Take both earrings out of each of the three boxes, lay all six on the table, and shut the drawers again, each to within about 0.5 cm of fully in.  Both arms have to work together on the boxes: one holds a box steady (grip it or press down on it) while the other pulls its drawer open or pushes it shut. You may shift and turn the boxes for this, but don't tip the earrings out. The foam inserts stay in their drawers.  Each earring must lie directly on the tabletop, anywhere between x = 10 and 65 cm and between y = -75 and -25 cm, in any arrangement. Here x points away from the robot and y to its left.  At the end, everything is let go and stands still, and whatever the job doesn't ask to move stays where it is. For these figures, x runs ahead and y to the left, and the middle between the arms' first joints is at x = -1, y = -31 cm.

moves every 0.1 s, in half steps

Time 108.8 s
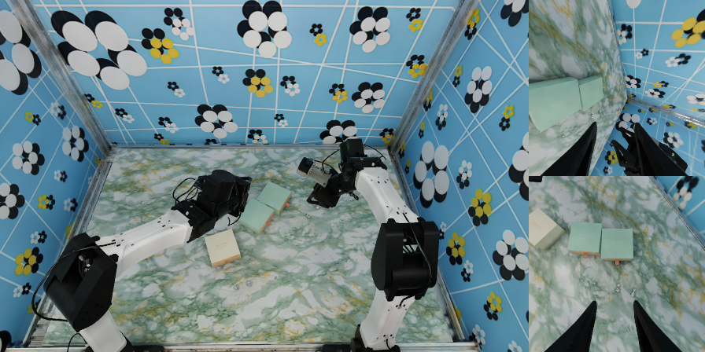C552 R537693378450583526547501588049 L489683379541550576522413545049

L497506500
L497506500
L500506500
L500504500
L500506500
L500504500
L500504500
L500504500
L500504500
L500504500
L500504500
L500504500
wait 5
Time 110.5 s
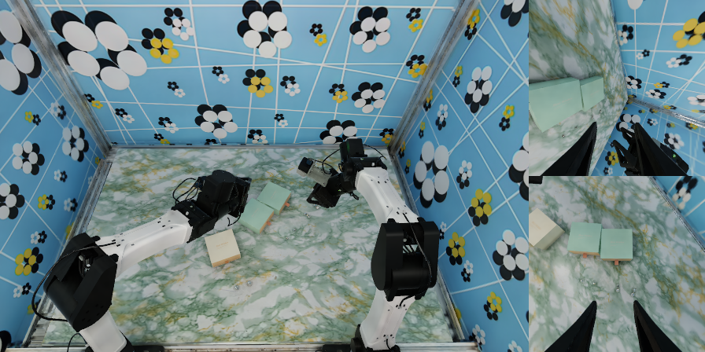C552 R537693378450583526548500588049 L489683379541550576522414545049

hold
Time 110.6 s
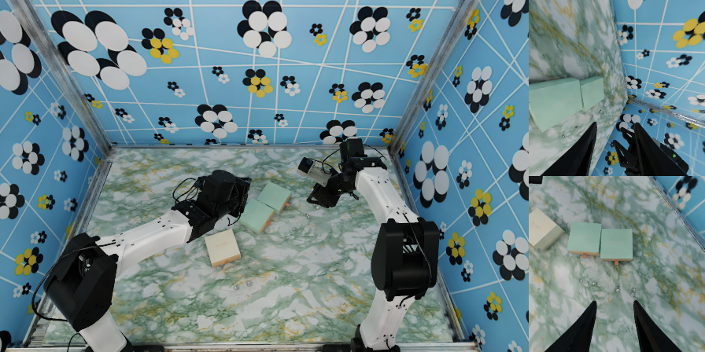C552 R537693378450583526548500588049 L489683379541550576522414545049

done
